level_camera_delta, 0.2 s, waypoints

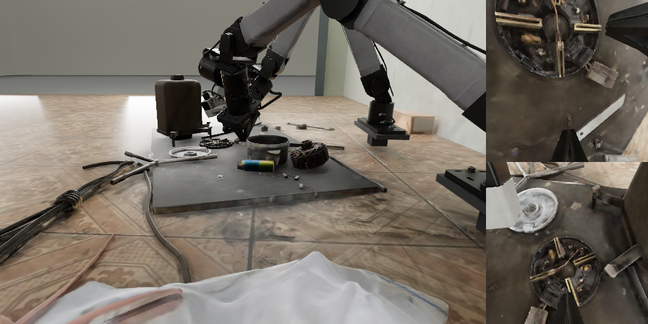R -46 177 898, -59 65 -48, -56 10 82, 0. L 1 181 801, 11 89 44, 56 -42 71, 2. Camera 218, 0 30 96, 100 0 0

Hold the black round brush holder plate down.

R501501501500500500500 L499508503501499500498
